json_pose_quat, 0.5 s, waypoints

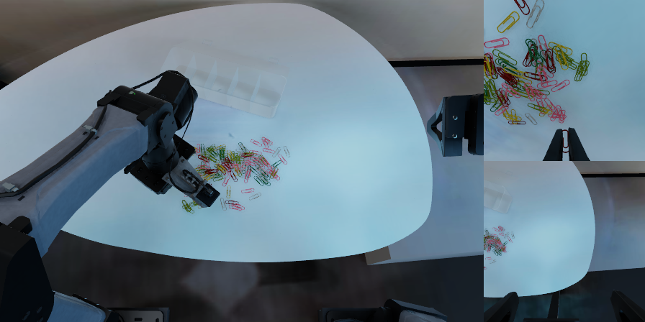R 270 -293 301, 47 -1 -88, 2 -100 2, 92. L 277 144 65, 0 2 -100, -81 59 2, 7. Camera 60 6 695, 37 0 -93, 0 -100 0
{"right": {"position": [0.270, -0.293, 0.301], "rotation": [0.007, 0.970, 0.014, 0.242], "gripper": 0.092}, "left": {"position": [0.277, 0.144, 0.065], "rotation": [0.004, -0.452, 0.892, 0.011], "gripper": 0.007}}

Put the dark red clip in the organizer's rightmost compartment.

{"right": {"position": [0.270, -0.292, 0.301]}, "left": {"position": [0.408, 0.017, 0.130], "rotation": [0.082, -0.451, 0.880, -0.128], "gripper": 0.000}}
